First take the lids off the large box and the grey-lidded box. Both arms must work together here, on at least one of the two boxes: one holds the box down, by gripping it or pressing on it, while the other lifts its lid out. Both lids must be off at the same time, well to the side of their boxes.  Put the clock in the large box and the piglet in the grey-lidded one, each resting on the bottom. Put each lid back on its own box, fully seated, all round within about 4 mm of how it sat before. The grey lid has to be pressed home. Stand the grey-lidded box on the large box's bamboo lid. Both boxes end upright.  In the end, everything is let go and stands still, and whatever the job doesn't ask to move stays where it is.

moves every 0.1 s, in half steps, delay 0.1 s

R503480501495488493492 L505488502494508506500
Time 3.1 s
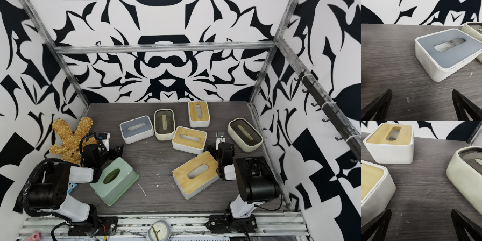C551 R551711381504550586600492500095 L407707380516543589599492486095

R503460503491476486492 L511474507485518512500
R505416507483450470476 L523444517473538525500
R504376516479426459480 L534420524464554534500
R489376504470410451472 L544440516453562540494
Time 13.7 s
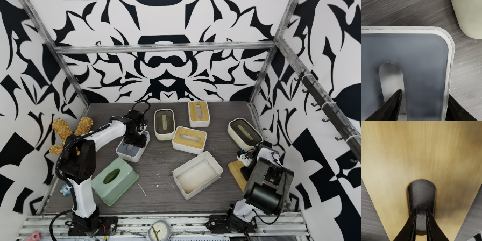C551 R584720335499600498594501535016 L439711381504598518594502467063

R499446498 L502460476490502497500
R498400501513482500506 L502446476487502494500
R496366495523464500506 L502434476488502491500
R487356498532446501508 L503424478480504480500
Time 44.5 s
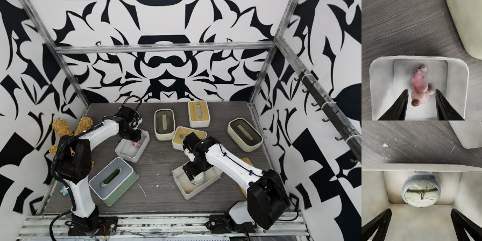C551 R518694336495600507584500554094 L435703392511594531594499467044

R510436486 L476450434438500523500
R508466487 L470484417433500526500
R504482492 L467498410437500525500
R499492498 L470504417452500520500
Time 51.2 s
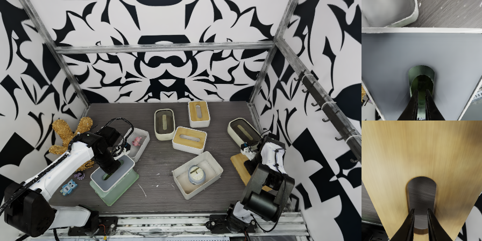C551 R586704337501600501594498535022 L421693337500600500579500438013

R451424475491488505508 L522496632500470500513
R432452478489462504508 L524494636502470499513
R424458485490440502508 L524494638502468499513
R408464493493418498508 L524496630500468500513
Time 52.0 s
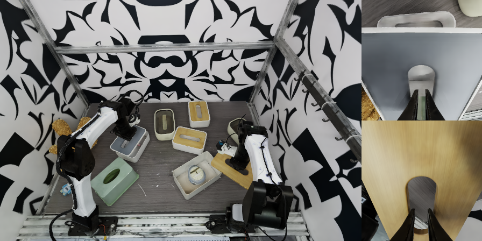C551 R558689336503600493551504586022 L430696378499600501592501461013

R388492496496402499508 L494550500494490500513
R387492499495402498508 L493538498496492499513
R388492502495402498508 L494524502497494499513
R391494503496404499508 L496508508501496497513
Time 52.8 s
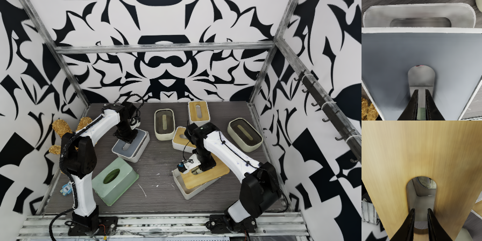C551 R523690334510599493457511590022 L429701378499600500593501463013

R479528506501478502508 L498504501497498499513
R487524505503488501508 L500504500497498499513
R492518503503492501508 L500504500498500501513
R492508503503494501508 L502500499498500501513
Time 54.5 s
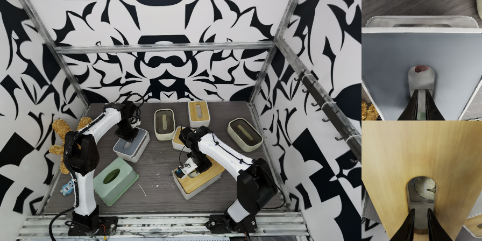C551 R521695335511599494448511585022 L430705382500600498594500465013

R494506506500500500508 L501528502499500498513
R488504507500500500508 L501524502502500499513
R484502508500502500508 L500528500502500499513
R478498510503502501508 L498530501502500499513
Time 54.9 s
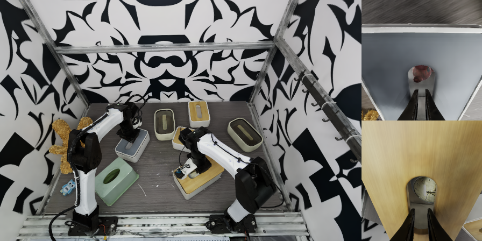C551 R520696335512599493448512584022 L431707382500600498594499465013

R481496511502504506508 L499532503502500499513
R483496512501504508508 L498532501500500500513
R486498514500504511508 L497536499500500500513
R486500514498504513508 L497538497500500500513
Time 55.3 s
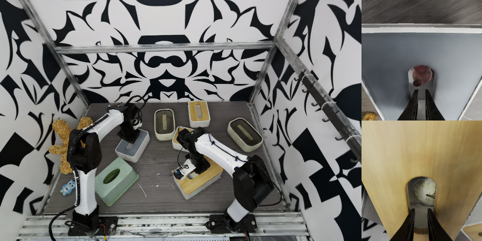C551 R519697335513599493447513584022 L431709382500600498594499465013

R485500512498502513508 L499536498502500499513
R486500514500502513508 L499534498502500499513
R488502513505502513508 L499534496500500500513
R491504510507502514508 L499536496500500500513
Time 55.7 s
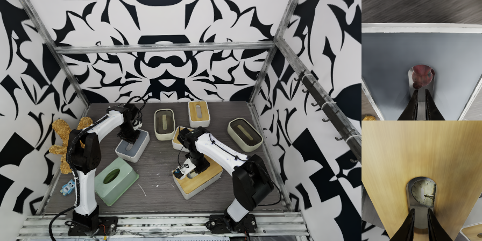C551 R519698336510599492446512584022 L431710383501600500594499465013

R493508509512502517508 L499540496498500501513
R494510506515502518508 L499546496498500501513
R496508506512502515507 L499548496498500501513
R497504503506502511508 L499550496496500501513
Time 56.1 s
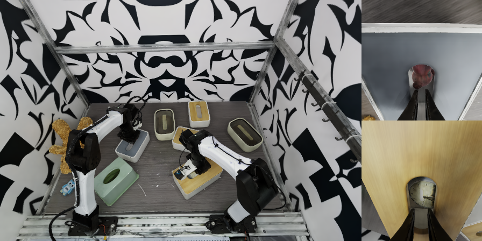C551 R519699336506600498446505584022 L431710383501600501594499465013

R497502503503502508508 L499542496496500501513
R499502503500502506507 L499534496496500501513
R499502503500502506507 L499522496494500502513
R497502503500502506507 L499508496492500503513
R497502503500502506507 L499508496494500502513
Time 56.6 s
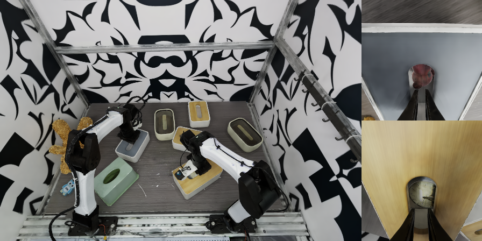C551 R519699336505600499446503584022 L431710383501600501594499465013

R497502503500502506507 L497508497494500502513
R499502503500502506507 L499510496496500501513
R498502501499502504507 L499510496496500501513
R498502501501502502507 L499510496496500501512
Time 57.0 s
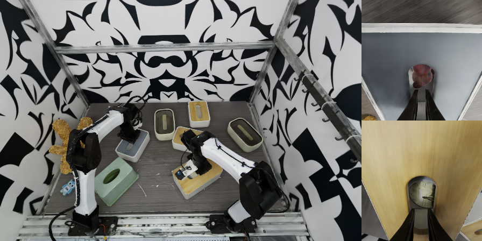C551 R519699336502600499446502584022 L431710383501600500594499465013

R500502500500502500507 L497510497496500501512
R500502500500502500507 L499510496496500501512
R500502500500500500507 L499510496498500501512
R500502500500500500507 L499510496498500501512
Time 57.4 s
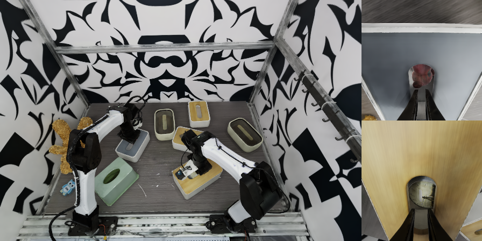C551 R519699336502600499446502584022 L431710383501600499594499465013

R500502500500500500507 L497510497498500501512
R500502500500500500507 L497510497498500501512
R500502500500502500507 L499510496498500501512
R500502500500502500507 L499510496498500501512
R500502500500500500496 L499504496498500501496
R500500500 L499498496
R500498500 L499488496
R499488503 L500472500
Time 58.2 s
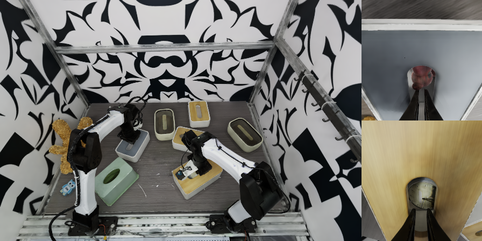C551 R519700336501600499446501584019 L431711383500600498594499465010

R499466503 L498446501504500499500
R499444503 L498422501508500497500
R506428506499504498500 L499416504517500494500
R515426507499508498500 L503418508525500493500
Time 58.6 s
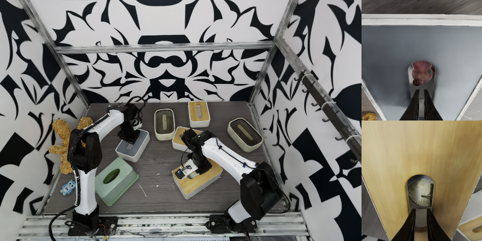C551 R518696337501600500446500584019 L430709382500600496594499466010

R539446509497534497507 L491426512538500488519
R558462513494554496507 L480430520550500484519
R577474519494578496509 L464438534555500482538
R585476524497588497505 L453440553560502483537
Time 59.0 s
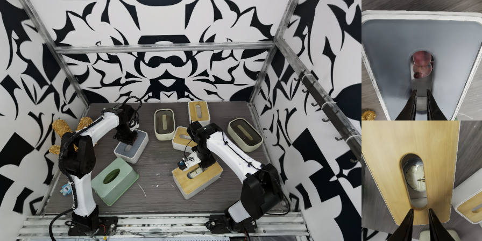C551 R526690341501600500467500595028 L427704379506599508595497468035

R500500500500500500500 L500500500500500500519
R500500500500500500500 L500500500500500500500
R487500494500488500500 L510500503494500502500
R509496501 L506500500
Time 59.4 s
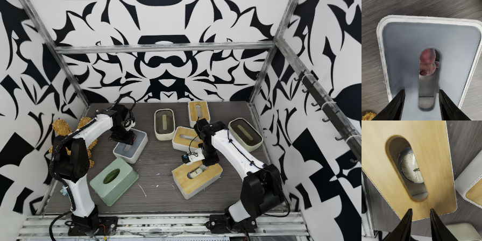C551 R529691343501600499478501598030 L425705380506599509595497469054

R507494502 L509498501
R502494499 L509498501
R501494497 L509498501
R512486498499512498500 L510480503
R522480496499524498500 L507462502
R537472497499540498507 L501452504
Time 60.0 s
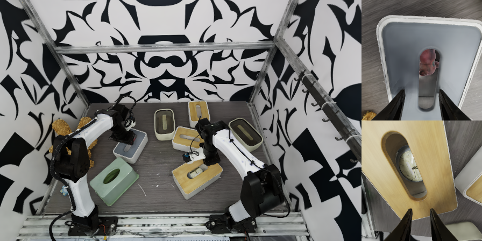C551 R530691343501600499483501599030 L425705380506600508595497469054

R546466498499548498507 L498444505506502500500
R559466504502562499507 L486446507518504496511
R569468509504574499500 L476454511528506494511
R582472509504586499507 L468456512536508493513
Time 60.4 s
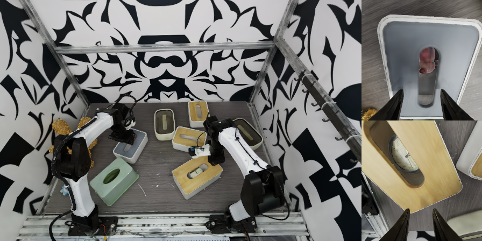C551 R540689344501600497512503599039 L424705378506600507595497468065

R586474509504592499505 L461448523544508493508
R591476505504594499507 L470450528540508494508
R592476503503596497505 L480450533538508493500
R592476494503596497507 L493450532532508495500
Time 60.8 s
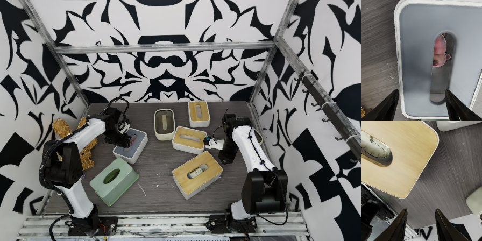C551 R555689346500600496558503582048 L418705377508598516595498467075

R590476491503596497505 L499448528526508495500
R590478484501596497507 L503444525524506496500
R589478481501598497505 L502444523522504496500
R583480476501592497506 L501446521520504497500
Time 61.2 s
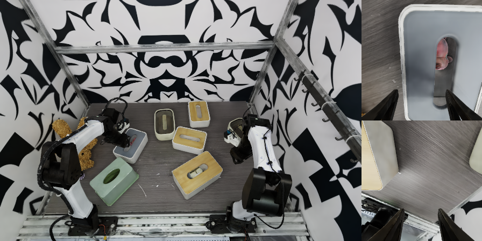C551 R569688344499600496587503549055 L418705378509598519594498466075

R575482473501586497500 L500446519520504497500
R556484478501568497500 L500450517518502498500
R539484484501552497500 L498464513513502500500
R519484493501530497500 L500482511506500500500
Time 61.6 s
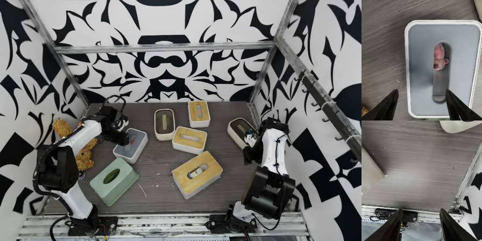C551 R581687339498600496600502505059 L418699380511596526594499465075

R510484498501516497500 L500494506
R504484501501508497500 L499498504
R505484502501506497500
R504486501
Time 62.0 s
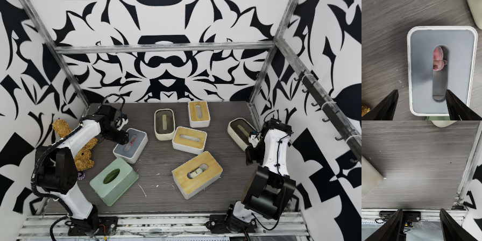C551 R582687339498600496600502500059 L418698381511596527593500464075

R505486502
R503490501 L500504500
R502494499 L500504500
L500506500
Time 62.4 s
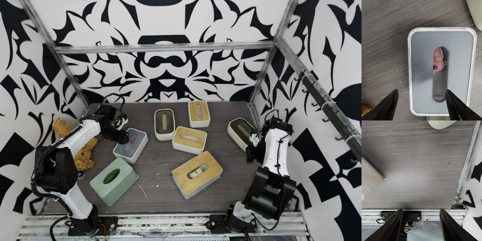C551 R582685339498600497600502498060 L418698381511595528593500464075

L500506500
L499506498
L499506498
L499506498
L498526505
L493546511496498501500
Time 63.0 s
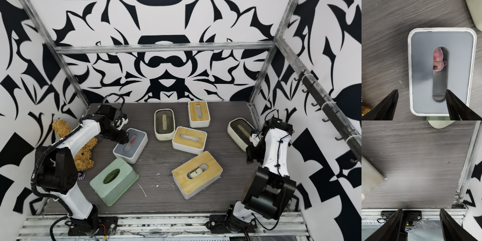C551 R582685339498600497600502497060 L418698381511595528593500464075

L495564517
L497576516
L500566513
L502554510
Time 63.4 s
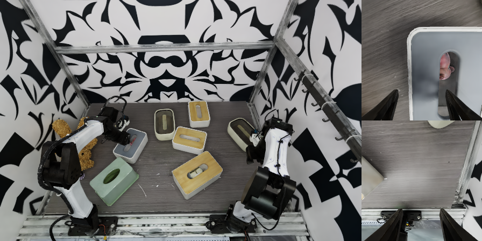C551 R582685339498600497600502497060 L418708384510596526594499465075

L503532508
L501518502
L501514496
L499514492
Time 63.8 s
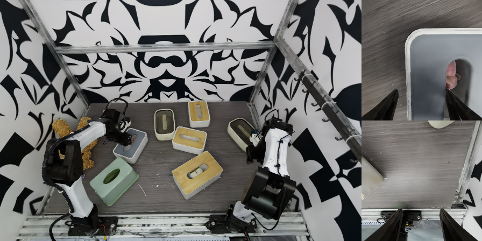C551 R582685339498600497600502497060 L418710386510596527594500465075

L500514489
L500514489
L500512489
L500506494
